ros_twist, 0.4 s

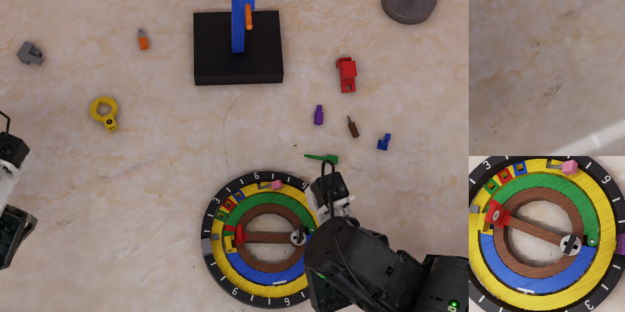R 151 -110 139, 43 31 -85, 36 -92 -15, 0. L 200 283 131, 38 -18 -91, -41 -91 1, 31. Camera -6 -1 845, 39 0 -92, 0 -100 0

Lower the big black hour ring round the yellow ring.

right_twist: {linear: {x: 0.098, y: -0.034, z: -0.070}, angular: {x: -0.16, y: 0.06, z: 0.09}}
right_gripper: {position: 0.000}
left_twist: {linear: {x: 0.000, y: 0.000, z: 0.000}, angular: {x: 0.00, y: 0.00, z: 0.00}}
left_gripper: {position: 0.030}
